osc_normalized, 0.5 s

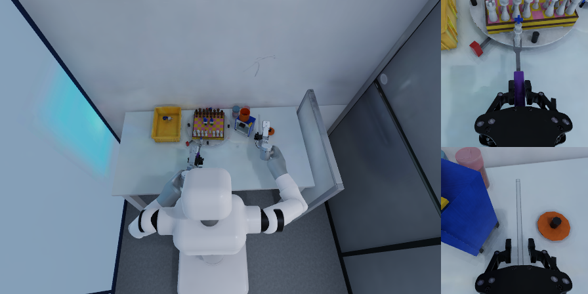R 617 -304 49, 82 -5 -58, -6 -100 0, 26. L 435 93 85, 81 -12 -58, -15 -99 0, 16. Camera -175 -29 1339, 47 -1 -88, 0 -100 1

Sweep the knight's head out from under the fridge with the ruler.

[0.000, 0.000, 0.000, 0.000, 0.000, 0.000, 0.25, 0.051, -0.009, -0.009, 0.000, 0.000, 0.000, 0.99]
